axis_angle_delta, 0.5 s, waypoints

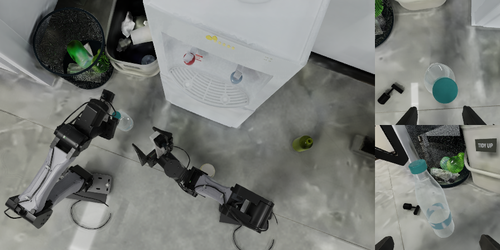R 187 92 161, 58 79 -19, 74 -61 -27, 91. L 225 210 226, 39 -17 -90, -22 -97 9, 49. Camera 81 -69 1447, 13 2 -99, 15 -99 0

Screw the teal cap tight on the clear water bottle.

right position: 2.6 6.6 -5.6; rotation: -0.24 -0.92 0.31 19.6; gripper: 9.2
left position: 0.2 0.4 1.3; rotation: -0.19 0.26 0.95 43.0; gripper: 4.8
